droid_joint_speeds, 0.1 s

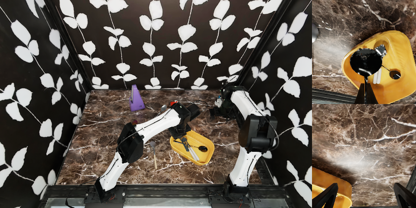R joints -3 114 99 -76 0 -3, 380 -325 124, -1 0 -100, -2 -100 0, 92. L joints -55 128 122 -77 -1 -82, 267 -71 130, 5 -9 -99, 45 -88 11, 3. Camera -117 60 877, 63 0 -77, 0 -100 1

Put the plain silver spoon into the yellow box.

[0.00, 0.00, 0.00, 0.00, 0.00, 0.00, 0.00, -0.23, 0.38, 0.53, -0.05, -0.03, -0.72, 1.00]
